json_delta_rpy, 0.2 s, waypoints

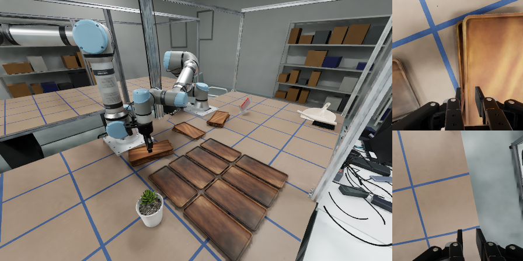R -126 -871 346, 0 0 -100, -98 19 0, 22. L 292 -375 77, 0 0 -100, -95 32 0, 22. Camera 958 -691 592, -61 62 -50, 72 70 0

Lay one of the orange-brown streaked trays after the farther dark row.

{"right": {"position": {"x": 0.1, "y": 0.0, "z": 0.0}, "rotation": {"roll": 0.1, "pitch": 0.1, "yaw": -0.1}}, "left": {"position": {"x": 0.6, "y": 0.7, "z": -16.3}, "rotation": {"roll": 0.0, "pitch": 0.0, "yaw": 0.4}}}
